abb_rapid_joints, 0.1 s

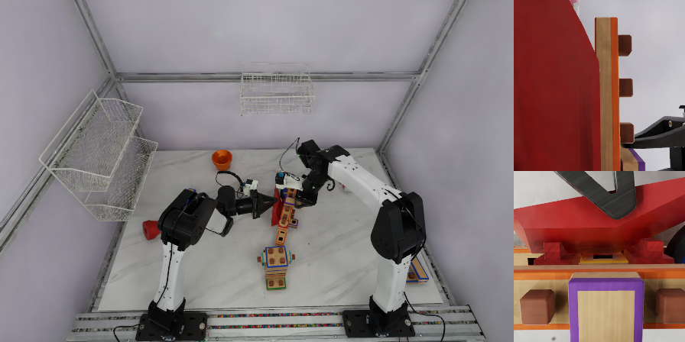R joints 25 112 101 -70 -14 -46, 351 -95 143, 1 28 -96, 95 -30 -7, 31. L joints -24 126 53 70 54 -91, 379 -15 111, 21 -98 -4, 7 -2 100, 3. Camera -127 62 878, 65 -1 -76, -2 -100 0
T_ROB_R: MoveAbsJ [25.0,112.4,101.0,-70.3,-13.8,-45.8], vmax, fine, tool0;
T_ROB_R: g_MoveTo 30.6;
T_ROB_L: MoveAbsJ [-23.7,126.4,52.7,70.1,53.5,-91.1], vmax, fine, tool0;
T_ROB_L: g_MoveTo 3.2;

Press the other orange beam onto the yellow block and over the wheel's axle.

T_ROB_R: MoveAbsJ [25.0,113.2,100.5,-70.9,-13.3,-45.4], vmax, fine, tool0;
T_ROB_R: g_MoveTo 0.0;
T_ROB_L: MoveAbsJ [-23.8,126.3,52.7,69.0,53.4,-90.9], vmax, fine, tool0;
T_ROB_L: g_MoveTo 0.0;
